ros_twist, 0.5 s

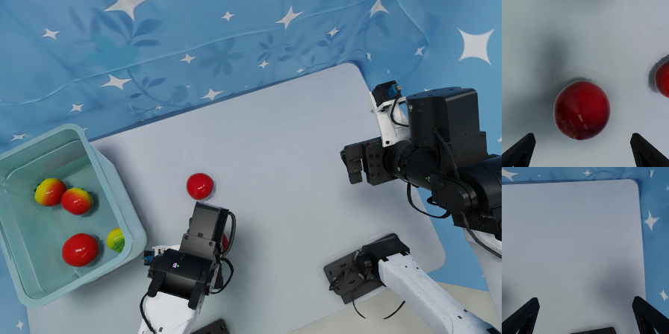R 217 -264 244, 48 -7 -87, -15 -99 0, 94. L 186 89 84, 14 -5 -99, 91 -38 15, 94. Camera 149 4 754, 24 -11 -96, -42 -91 0

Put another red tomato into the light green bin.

right_twist: {linear: {x: 0.000, y: 0.000, z: 0.000}, angular: {x: 0.00, y: 0.00, z: 0.00}}
right_gripper: {position: 0.094}
left_twist: {linear: {x: 0.000, y: 0.000, z: 0.000}, angular: {x: 0.01, y: 0.00, z: 0.00}}
left_gripper: {position: 0.095}
